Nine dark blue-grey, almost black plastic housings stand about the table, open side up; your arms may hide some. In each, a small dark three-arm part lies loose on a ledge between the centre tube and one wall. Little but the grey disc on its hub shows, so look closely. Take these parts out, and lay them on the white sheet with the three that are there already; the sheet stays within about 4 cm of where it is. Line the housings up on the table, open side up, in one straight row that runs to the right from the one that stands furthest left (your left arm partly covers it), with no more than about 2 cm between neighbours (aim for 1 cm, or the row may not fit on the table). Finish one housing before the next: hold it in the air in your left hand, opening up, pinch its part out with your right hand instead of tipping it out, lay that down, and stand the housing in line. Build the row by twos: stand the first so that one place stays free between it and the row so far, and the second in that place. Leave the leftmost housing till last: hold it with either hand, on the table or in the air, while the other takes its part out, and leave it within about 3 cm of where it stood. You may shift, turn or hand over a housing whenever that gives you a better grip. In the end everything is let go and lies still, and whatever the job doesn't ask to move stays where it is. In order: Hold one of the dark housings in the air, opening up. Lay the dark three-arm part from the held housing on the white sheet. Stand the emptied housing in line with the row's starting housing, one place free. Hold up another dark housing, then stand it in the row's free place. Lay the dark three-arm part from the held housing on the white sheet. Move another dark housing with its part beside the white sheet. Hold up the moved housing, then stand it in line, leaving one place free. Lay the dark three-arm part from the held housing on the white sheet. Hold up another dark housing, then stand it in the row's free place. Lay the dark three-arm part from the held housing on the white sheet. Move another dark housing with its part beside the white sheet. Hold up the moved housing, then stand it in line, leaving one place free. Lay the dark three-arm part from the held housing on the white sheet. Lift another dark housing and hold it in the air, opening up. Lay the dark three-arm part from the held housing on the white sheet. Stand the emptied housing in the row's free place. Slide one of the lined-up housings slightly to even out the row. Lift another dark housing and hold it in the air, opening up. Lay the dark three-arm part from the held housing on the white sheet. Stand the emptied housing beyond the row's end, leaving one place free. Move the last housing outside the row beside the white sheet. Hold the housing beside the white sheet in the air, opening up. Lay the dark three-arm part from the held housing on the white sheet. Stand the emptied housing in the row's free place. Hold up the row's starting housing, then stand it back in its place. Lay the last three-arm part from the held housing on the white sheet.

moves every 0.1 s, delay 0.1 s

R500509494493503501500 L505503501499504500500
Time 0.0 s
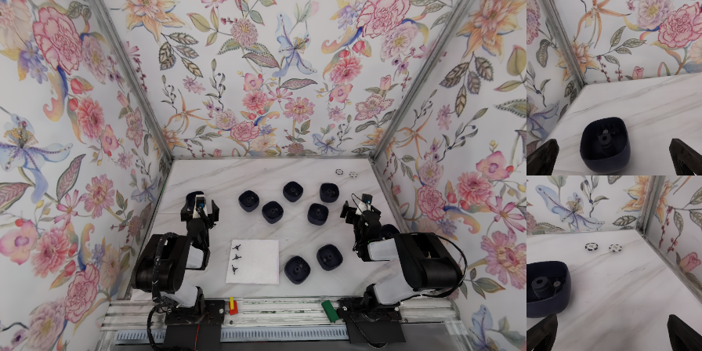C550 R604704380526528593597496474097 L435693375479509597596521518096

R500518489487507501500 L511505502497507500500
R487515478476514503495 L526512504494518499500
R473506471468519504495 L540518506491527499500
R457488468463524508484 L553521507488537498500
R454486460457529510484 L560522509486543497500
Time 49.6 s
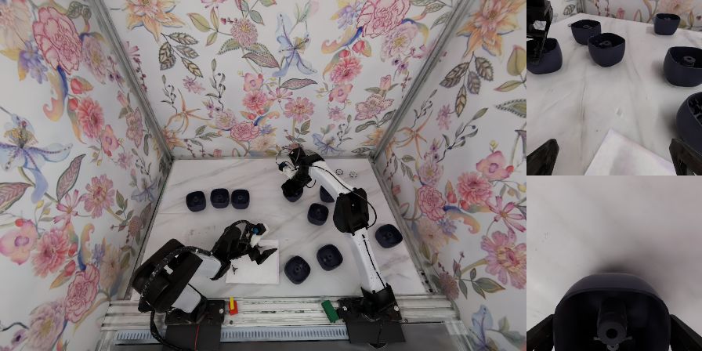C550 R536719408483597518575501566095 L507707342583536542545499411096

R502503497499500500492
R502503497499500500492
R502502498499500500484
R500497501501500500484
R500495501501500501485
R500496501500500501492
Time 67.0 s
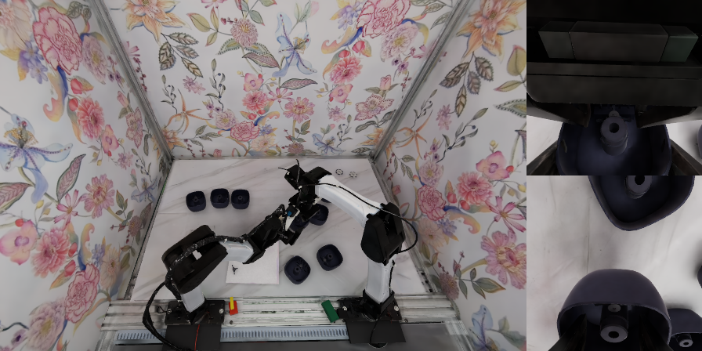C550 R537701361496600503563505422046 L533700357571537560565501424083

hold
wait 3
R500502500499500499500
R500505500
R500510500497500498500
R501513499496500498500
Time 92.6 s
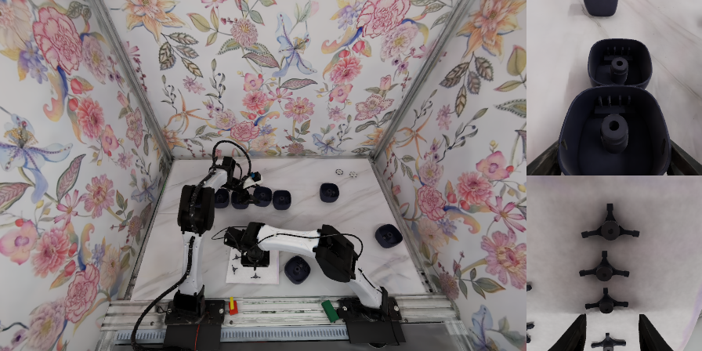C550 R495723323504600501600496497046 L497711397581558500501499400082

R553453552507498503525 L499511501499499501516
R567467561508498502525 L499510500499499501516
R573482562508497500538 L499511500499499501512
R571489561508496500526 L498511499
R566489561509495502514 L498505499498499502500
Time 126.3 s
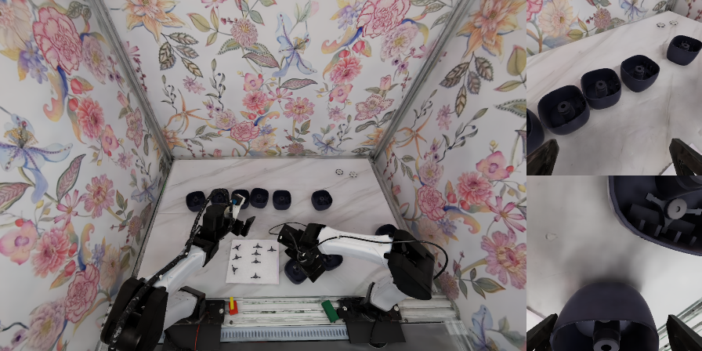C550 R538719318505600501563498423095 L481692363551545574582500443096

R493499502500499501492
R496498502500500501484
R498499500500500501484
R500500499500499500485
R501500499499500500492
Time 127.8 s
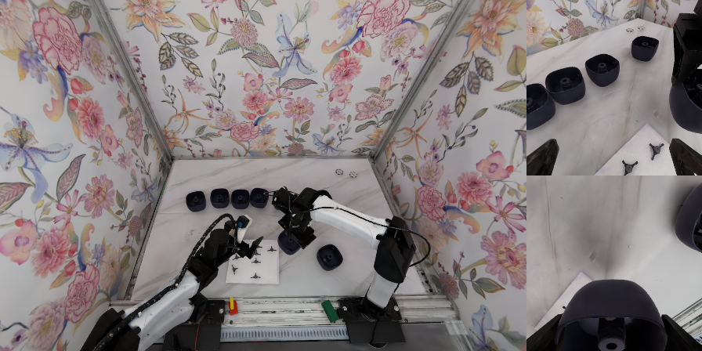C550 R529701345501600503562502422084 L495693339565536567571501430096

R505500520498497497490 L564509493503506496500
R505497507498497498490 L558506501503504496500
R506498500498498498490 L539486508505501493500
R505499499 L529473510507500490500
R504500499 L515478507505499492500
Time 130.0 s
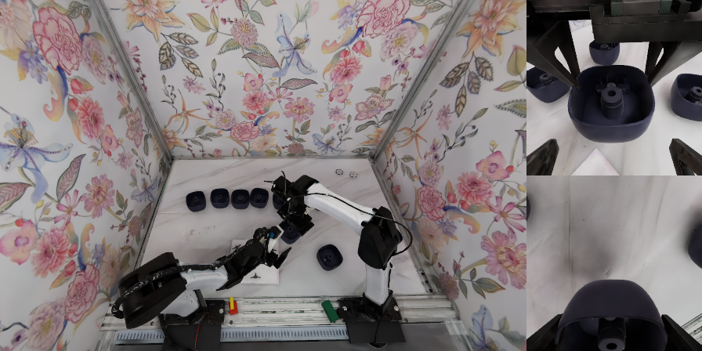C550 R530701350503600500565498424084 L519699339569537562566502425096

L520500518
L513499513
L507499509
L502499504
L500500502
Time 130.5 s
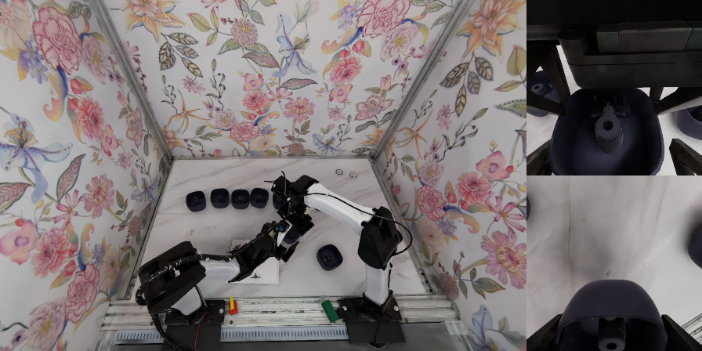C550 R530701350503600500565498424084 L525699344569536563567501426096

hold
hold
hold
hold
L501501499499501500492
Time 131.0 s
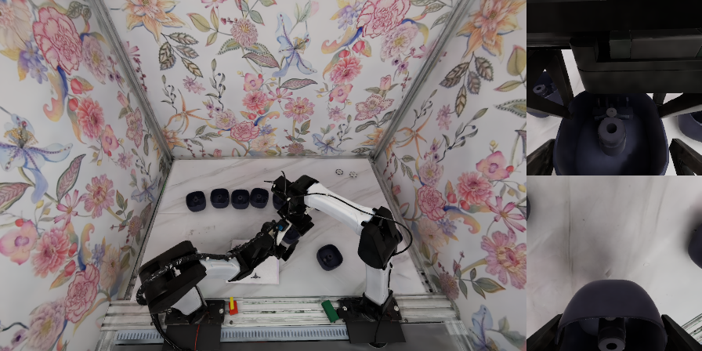C550 R530701350503600500565498424084 L524699344569536563567501426096

L500501499499500501492
L500501500500500501484
L500501500500500501484
L501501499500500500486
L501501499500500500487
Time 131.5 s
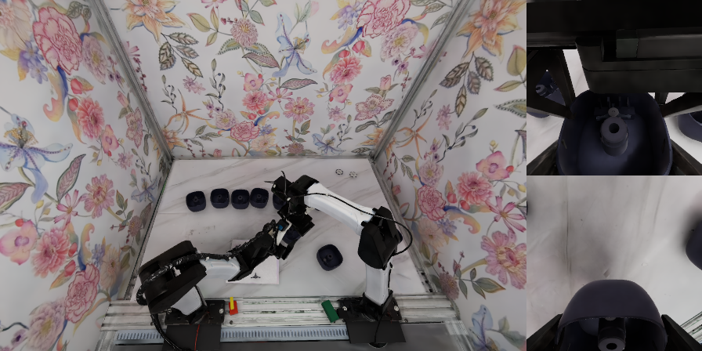C550 R531701350504600500565497424084 L524699344569536563567501426083

R499500501501500501514 L500501499500500500492
R499500501501500501513 L500501499500500501492
R499500500501500501510 L500501500500500500492
hold
R502500498
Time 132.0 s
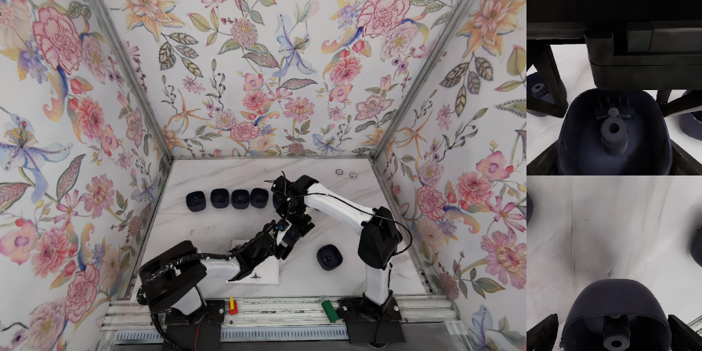C550 R530701350503600501565499424095 L524700344569537562567501426083

R502500498 L501498500
R503500497 L500497500
R504499496499500498500 L500497500
R505492496 L500497500
R506483497498500498500 L500498500
R506474500499500499492 L500497500
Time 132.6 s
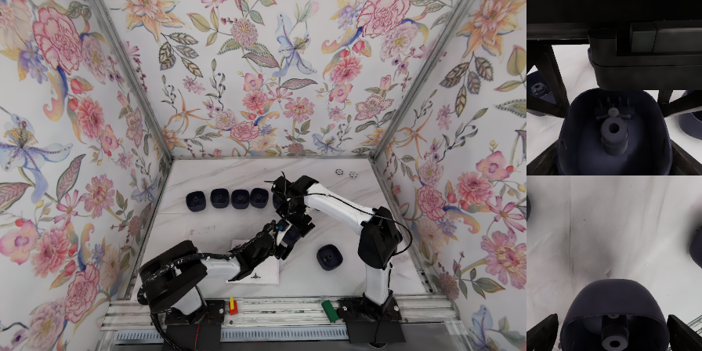C550 R531701350504600500565497424095 L524700344569537562567501426083

R505467503500500500492 L500498500
R504475502500500500484 L500498500
R504485500499499499484 L500498500
R504494497498499498484
R503497498499499499484
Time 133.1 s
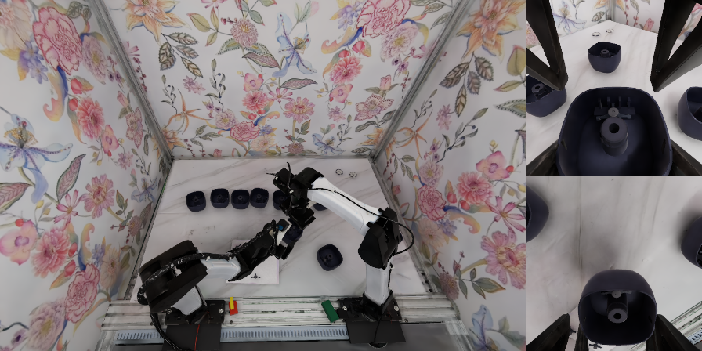C550 R531693351502600501564500423070 L524699344569536563567501426083

R501497499499499499484
R501498500499499499484
R501498500500499499488
R500499500500499500494
hold
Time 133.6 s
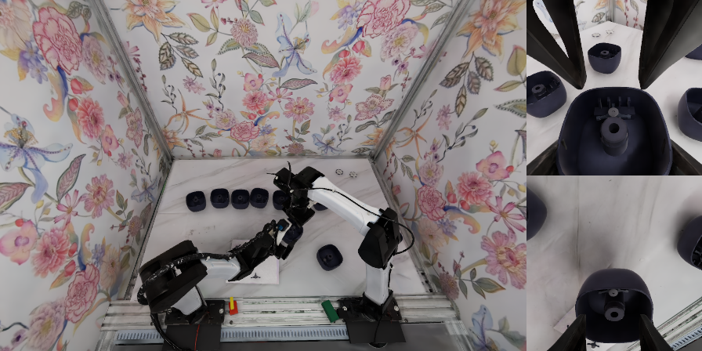C550 R531692351503600501564499423046 L524699344569536563567501426083

hold
hold
R496502501501499501500
R493503500502499503500
R490511498503498505500
R488519496504497506500
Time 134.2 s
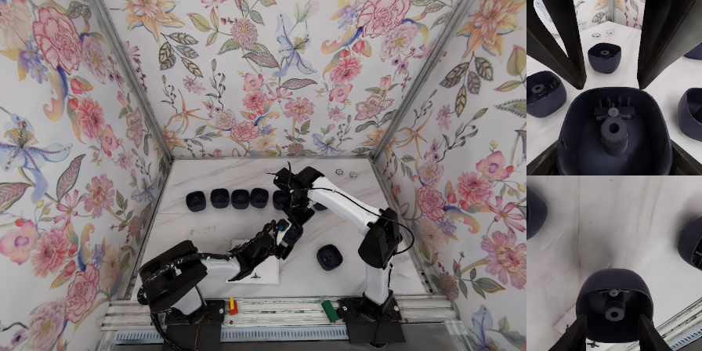C550 R531693351502600502565500424046 L524699344569536563567501426083

R491522495503498505500
R491517496504498505500
R491509498504498506500
R493504498503499505500
R495499498502499504500
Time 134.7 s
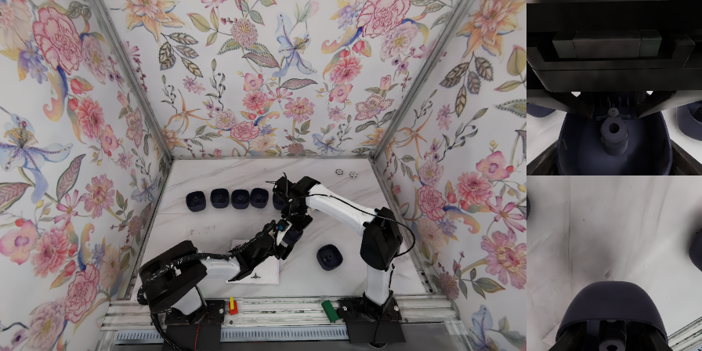C550 R531702350502600502566500425046 L524700344569537562567501425083

R496497498502499503500
R497497497502499503500
R497497497502499503500
R497498497501499503500
R496497498
R496497498
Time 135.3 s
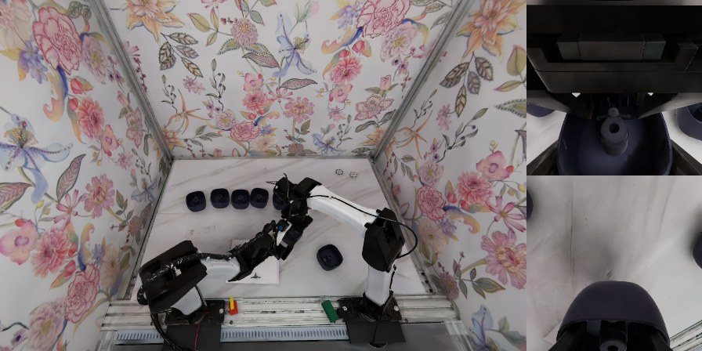C550 R531702350500600503566502425046 L524700344569536562567501425083

R497498497
R498499498
hold
hold
hold
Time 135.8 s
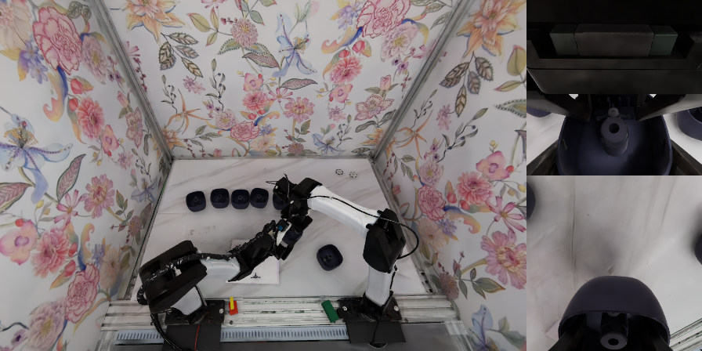C550 R530701349499600503567503426046 L524700344569536562567501425083

hold
R500503499
R500506498499501498500
R500510498498500497500
R500514499497500496500
R500514500497501496500
R501514500497501496500
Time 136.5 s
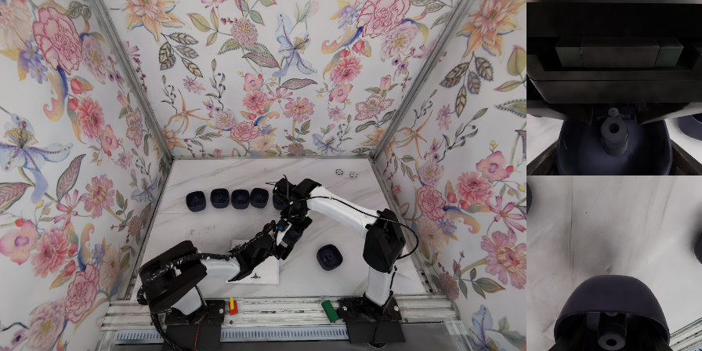C550 R530702348499600502567502426046 L524700344569536562567501425083

R501513501498501497500
R500511501498501497500
R501511501498501497500
R501510501498501497500
R500508501
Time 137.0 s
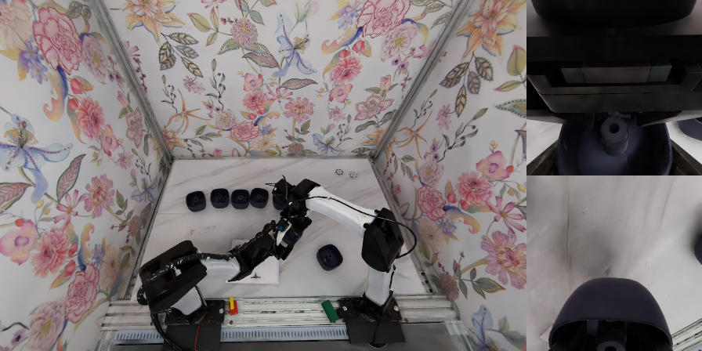C550 R530704348501600500567500426046 L524700344569536562567501425083

R500505501
R500502501
R501501502 L501498500
R501501502500501499492 L501498500
R501500502500501500492 L501498501
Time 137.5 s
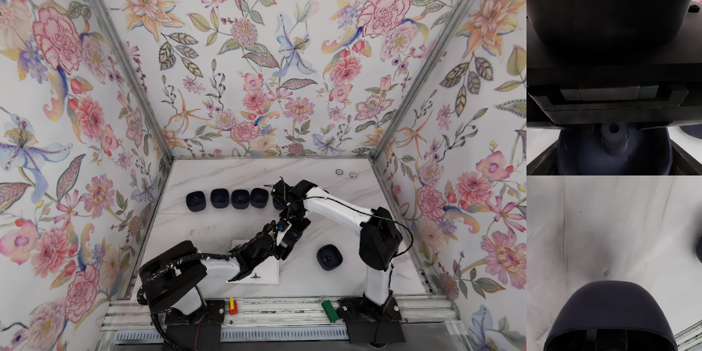C550 R529706348502600499567498426043 L524700344569537562567501425083

R501498502501500500485
R500496502501500501489
R500496502501500501492
R500496501501500501492
R500494500501500500492
R501493499
R502485498500500499490
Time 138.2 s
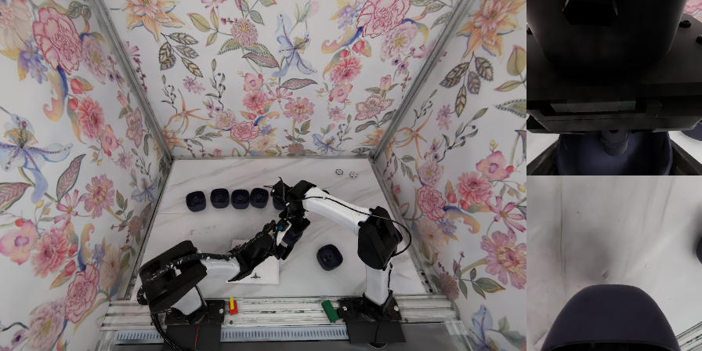C550 R529706349502600500567498426036 L524699344569536562567501425083

R504478497
R504469497
R505467497
R508472498498500499490
R510479499498500499490
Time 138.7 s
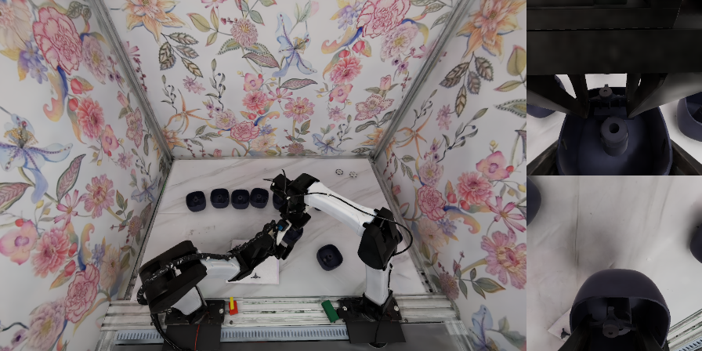C550 R528695350500600502567501425036 L524699344569536563567501426083

R510490498497499498490
R509495499
R506498499
R504500498
R503502497
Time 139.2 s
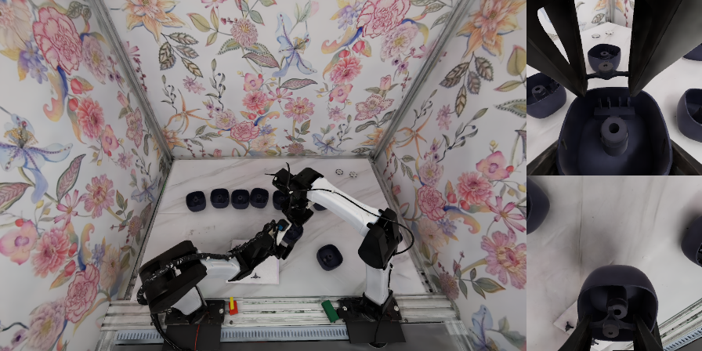C550 R530692350501600501566500425036 L524699344569536563567501426083

R503502498
R503502498
R503502498
R502502499
R501502499
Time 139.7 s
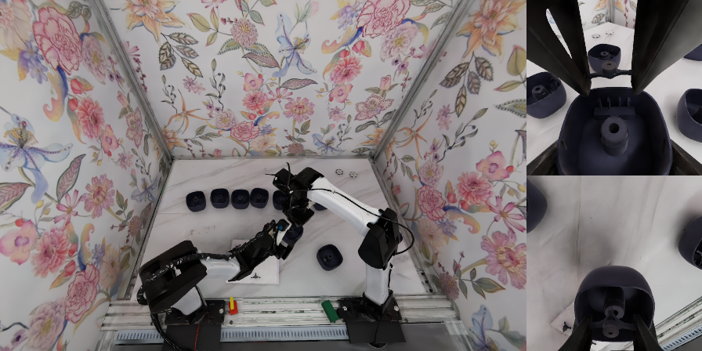C550 R531692350502600501567499426036 L524699344569536563567501426083

hold
hold
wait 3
R498503500501500501490 L498499502500502500490
R497505502 L496498504501504499490
R493517499502498502490 L481505518502505499490
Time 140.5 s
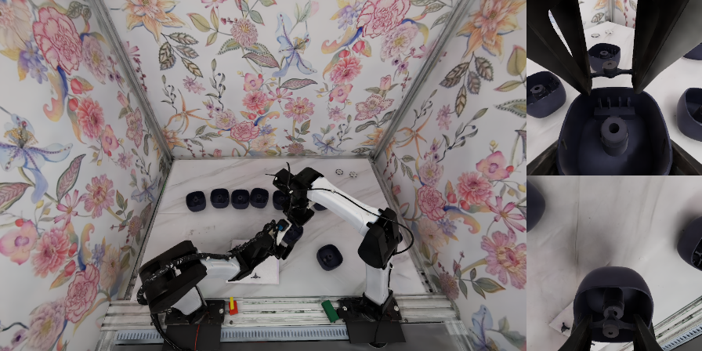C550 R531693350502600500567498426036 L524699345570536562566501425083

R489526497503495503490 L467511530503506498490
R478538477503485503490 L443527538503506499490
R466539462505475505490 L429540535503507500490
R455538437504464504490 L436534525502504500490
R459536414500457500490 L441523526503495501490
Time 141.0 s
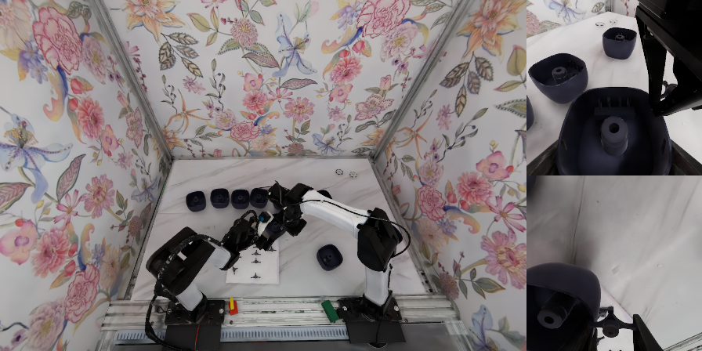C550 R521711347498599510579508439036 L506712354578538549555494417083

R465535394494453495490 L457506528506488502490
R464537393493453495490 L474492524509489500490
R469528434498467501490 L496493505506498500490
R476526462500478502490 L500496499504501500490
R488518484500489502490 L500498499503500500490
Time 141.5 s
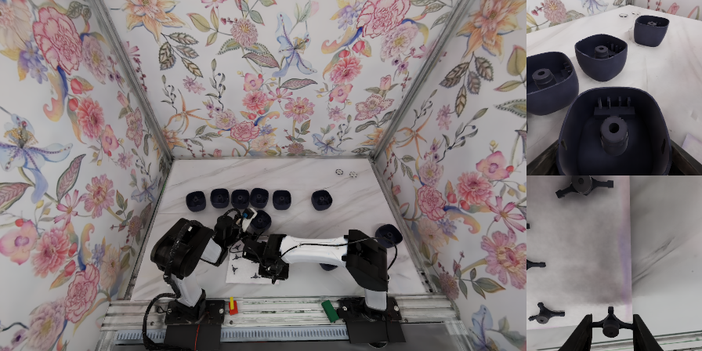C550 R509725309503600502599497489036 L495714363570538560566497425083

R492510493501494502490 L500498499503500500490
R494503497501497502490 L499501499
R496502497 L499505498
R497502497 L498510497
R497502497 L498514496
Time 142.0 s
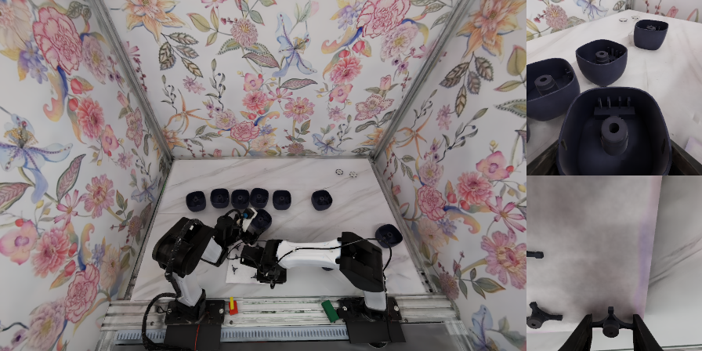C550 R509727309503600502600498493036 L495714363571535561566500424083

R498502497501499501514 L498511496
R499501498500499501511 L498505497
R500500500500500500507 L499500498500500500515
L499501497500500500515
L498502497499500501511
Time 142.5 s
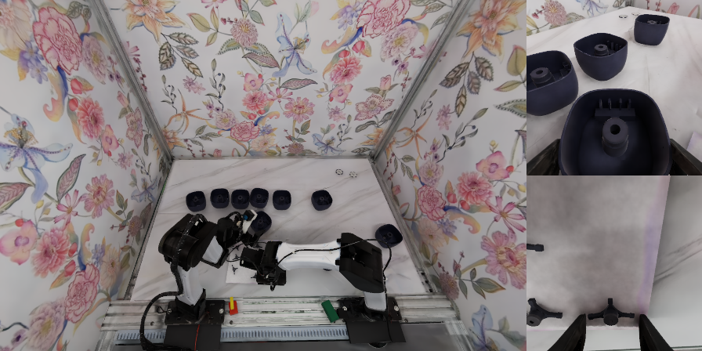C550 R508727308502600502600498494047 L495716363571535561566500424096

L498504496
R500499501 L497505495496500502500
L497504494494500503500
R502495500 L494490494492498503500
R504491500500500498500 L492476494491497504500
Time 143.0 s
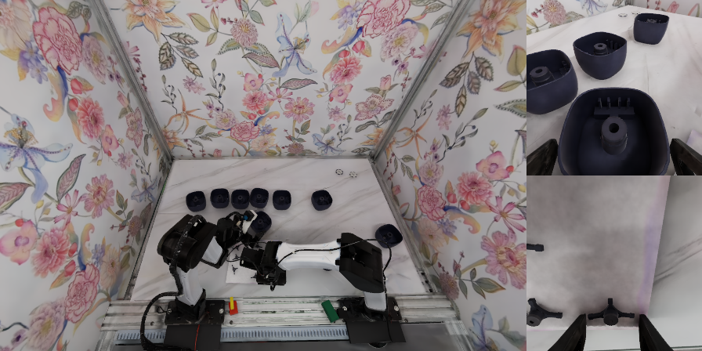C550 R508727308502600502600498494047 L494715362570537561566499424096

R504474504501496498500 L475460500491488505500
R504457508501493498500 L459456505490481506500
R497448531505482501500 L432468512487469506500
R494446551508472503500 L412484516484459506500
R495459576512462504524 L402505516481454505500
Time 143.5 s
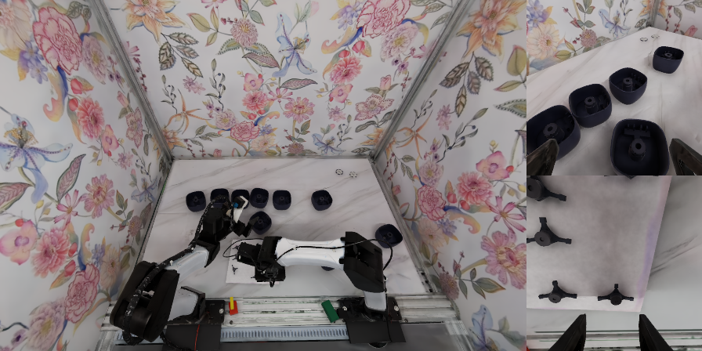C550 R506717314501600504600499507047 L478690367553535578582503443096

R495472590514455504524 L401512514481453504500
R496486592515452503539 L408512513483456502500
R493495590514452504526 L416506512487460501500
R491499572511461504514 L442502508491472500500
R490498556509469505500 L462502505494481499500
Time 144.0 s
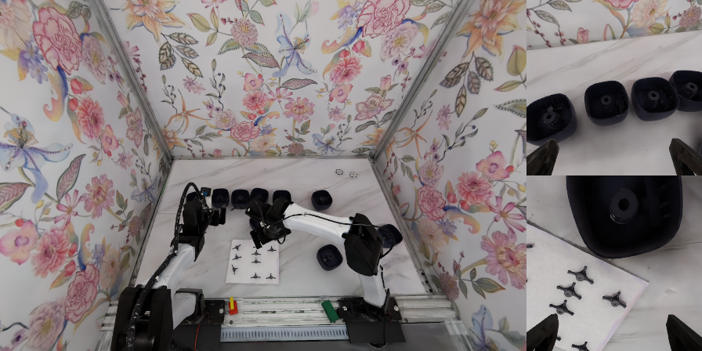C550 R507712349492599515586500551095 L445691373506549587600502492096

R488494531506480505500 L482502501496490498500
R488493515504488504500 L490500500497494498500
R488494506502493504500 L493498500498496498500
R489495504502496504500 L494497501498497499500
R490496504501498504500 L495497501498497499500
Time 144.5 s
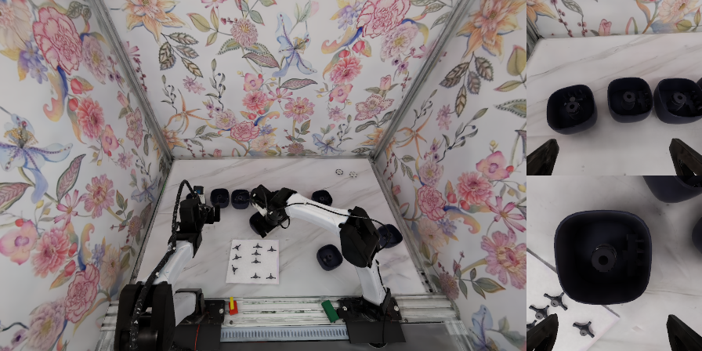C550 R507712357488598517578498563095 L442693373501551586600502498096

R490496504501498504500 L495497501499497499500
R491496503501499504500 L496498500499497499500
R492496503501499503500 L497501499
R494497502
R496498502
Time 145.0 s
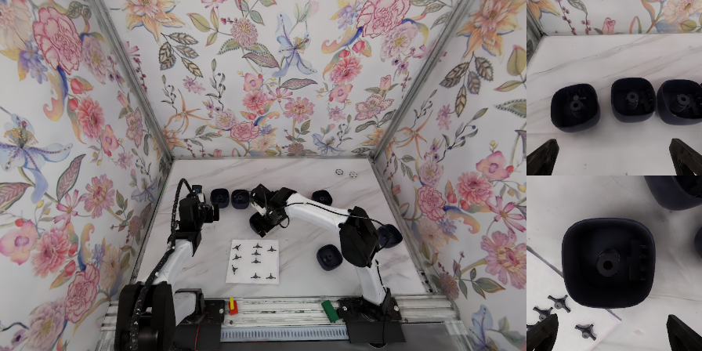C550 R505711358486597518577500564095 L441692373499552585600501500096

hold
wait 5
R498502500
R495505501501499501500
R495515501
R497523500
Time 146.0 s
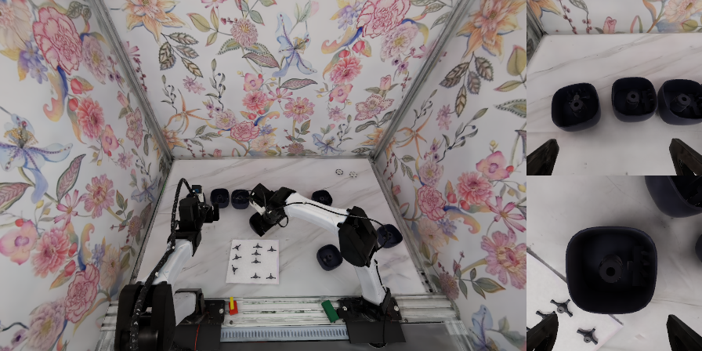C550 R503711359484597519577500564095 L440692373499553585600501501096

R498528501499500499500
R499529501498500497500
R492520509
R487509516
R484499519
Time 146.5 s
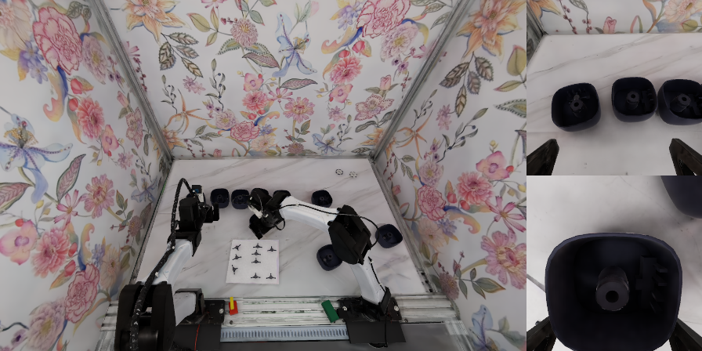C550 R500721361486597518576500565095 L440692373499553585600501501096

R488496516
R498499506
R504502500
R508504497498500498500
R507503497
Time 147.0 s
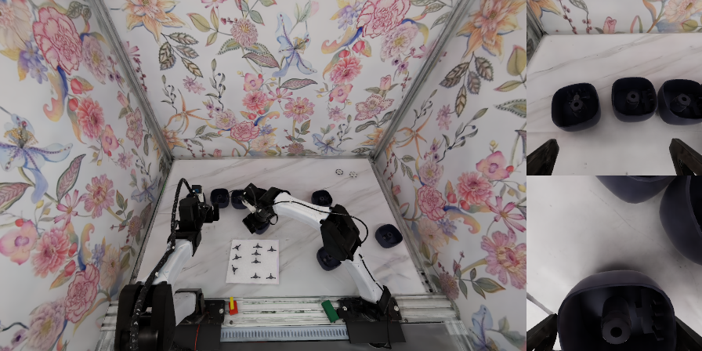C550 R495719365483597519576500565095 L440692373499553585600501501096

R507503497
R506503497
R506503498498501499492
R504500499499501499492
R503499500500501500484
R501498499500500500484
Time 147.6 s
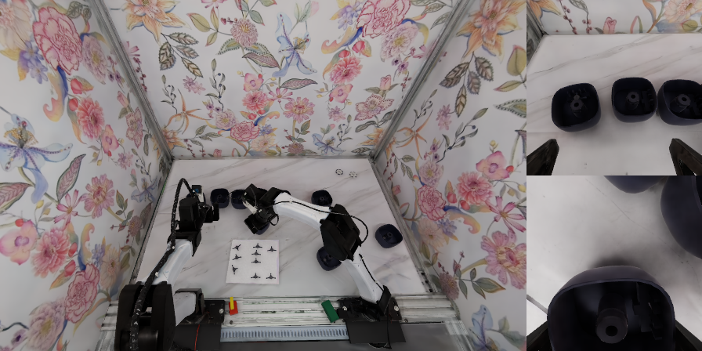C550 R497720364485597518576500565085 L440692373499552585600501501096

R501498499500500500484
R501499499500500500492
R502494498499500499492
R503490497499499499492
R507475497499494499490
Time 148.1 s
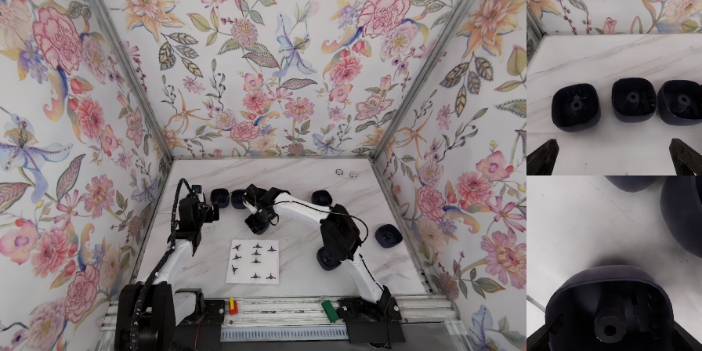C550 R497720364485597518576500565085 L440692373499552585600501501096

R510459498499490500490
R529452502501477501490
R544447509503465504490
R567457512504454505490
R581472512504447505490
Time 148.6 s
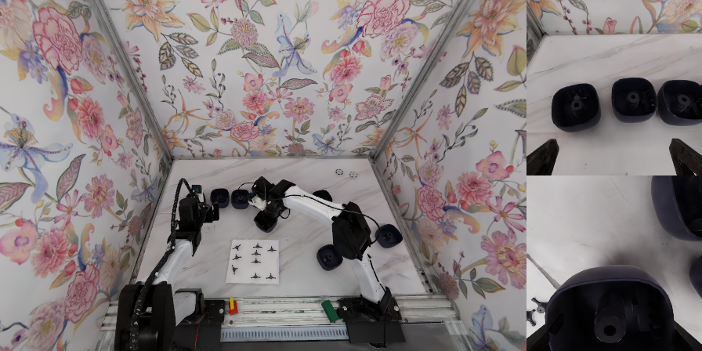C550 R511709365482598511557502582085 L440692373499552585600501501096

R583488509503445503490
R578495506502445503490
R556494509501455504490
R539492511500465504490
R516489529500477504490
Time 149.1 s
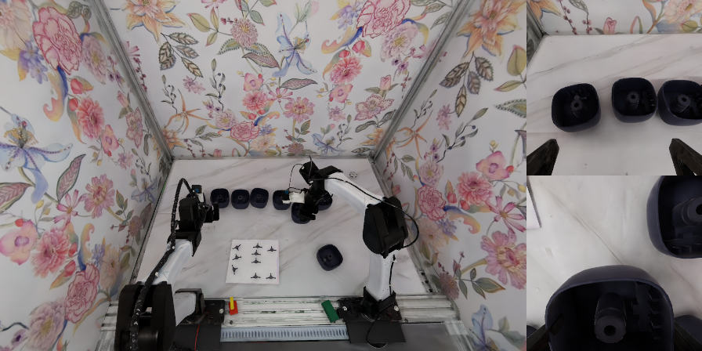C550 R546708372479598499513504599085 L440692373499552585600501501096

R500489548499485503490
R492497560500491503490
R493505556499495502490
R497516533498497502490
R498524517498498502490
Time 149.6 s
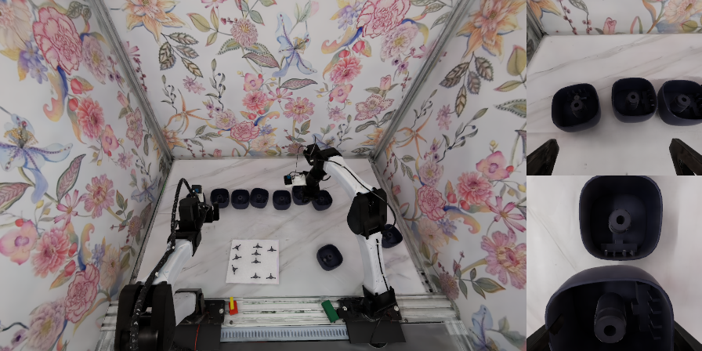C550 R545707397476597503501497600085 L440692373499552585600501501096

R498529499496498501490
R496530497497498502490
R495524499498498502490
R494514501499499502490
R493503504501499503490
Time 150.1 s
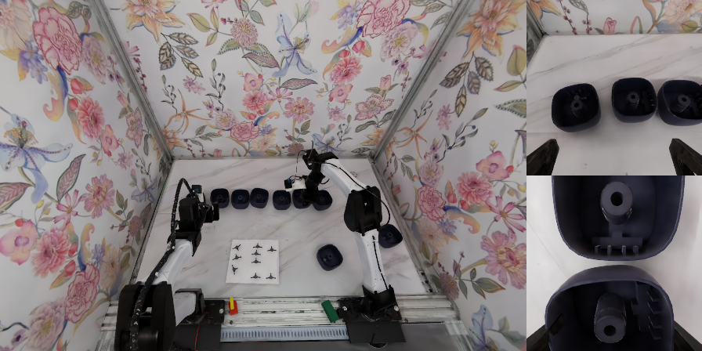C550 R546716394477597497500503600085 L440692373499552585600501501096

R493502503
R494503502
R494503501
R494503500
R495503500
